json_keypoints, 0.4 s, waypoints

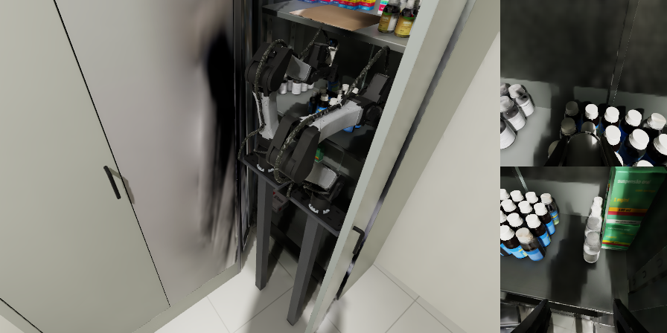R 277 -101 197, 84 15 -52, 17 -98 0, 56. L 432 209 224, 96 17 -22, 18 -98 0, 29. Camera -564 -450 696, 48 58 -66, 77 -64 0
{"right": {"points": [175.3, -119.0, 259.1, 269.9, -64.0, 196.9, 283.1, -138.6, 197.3]}, "left": {"points": [316.5, 188.0, 250.5, 436.0, 184.3, 223.9, 427.4, 232.7, 223.7]}}

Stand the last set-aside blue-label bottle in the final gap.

{"right": {"points": [175.3, -119.0, 259.2, 269.8, -63.6, 197.1, 283.1, -138.9, 197.3]}, "left": {"points": [321.9, 186.5, 256.7, 438.9, 198.3, 230.9, 435.2, 217.9, 230.8]}}
